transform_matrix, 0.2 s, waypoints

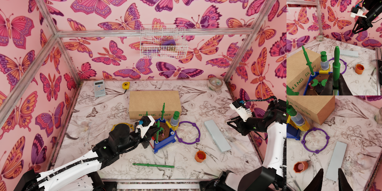R 248 -352 219, 54 35 -76, 54 -84 0, 27. L 200 9 255, 48 -87 -15, -88 -48 0, 9. Camera -128 62 880, 64 1 -77, 0 -100 -1
right matrix: 0.641 0.542 0.544 0.248 0.414 -0.841 0.349 -0.352 0.646 0.002 -0.763 0.219; gripper: 0.027
left matrix: 0.073 -0.875 0.479 0.200 -0.128 -0.484 -0.866 0.009 0.989 0.002 -0.147 0.255; gripper: 0.009

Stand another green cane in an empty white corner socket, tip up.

right matrix: 0.641 0.543 0.543 0.248 0.415 -0.840 0.350 -0.353 0.646 0.001 -0.764 0.218; gripper: 0.028
left matrix: 0.073 -0.874 0.480 0.201 -0.130 -0.486 -0.864 0.008 0.989 0.000 -0.149 0.249; gripper: 0.000
